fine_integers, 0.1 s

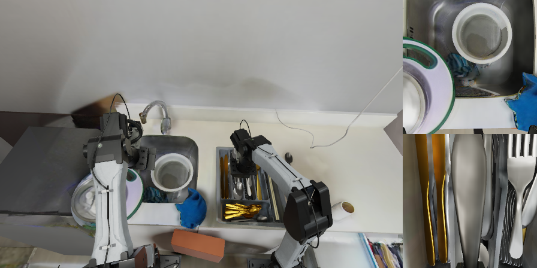R 327 -97 111, 7 3 -100, 2 -100 -3, 10. L 274 277 293, 43 -1 -90, 0 -100 1, 92. Camera -69 72 877, 63 0 -78, 3 -100 3
32710,-9689,11067,-31087,-250,-1020,1037,27373,27663,29314,30539,0,6888,9220

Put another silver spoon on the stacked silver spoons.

32964,-9631,8627,-31399,-652,-435,0,27374,27663,29316,30535,-2,6916,9220
